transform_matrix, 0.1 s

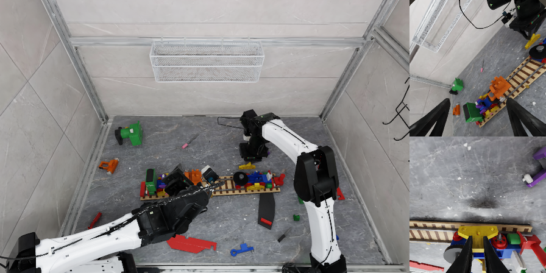R 415 -125 82, 3 7 -100, 7 -99 -7, 17. L 248 109 248, 92 -9 -37, -33 -67 -66, 88. Camera -120 65 888, 64 -1 -77, 0 -100 1
right matrix: 0.997 0.073 0.026 0.415 0.071 -0.995 0.070 -0.125 0.031 -0.068 -0.997 0.082; gripper: 0.017
left matrix: 0.184 -0.333 0.925 0.248 -0.736 -0.670 -0.095 0.109 0.651 -0.664 -0.369 0.248; gripper: 0.088

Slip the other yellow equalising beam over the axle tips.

right matrix: 0.996 0.077 0.036 0.411 0.077 -0.997 0.002 -0.139 0.036 0.001 -0.999 0.072; gripper: 0.003
left matrix: 0.184 -0.333 0.925 0.248 -0.736 -0.670 -0.094 0.109 0.652 -0.663 -0.368 0.248; gripper: 0.089
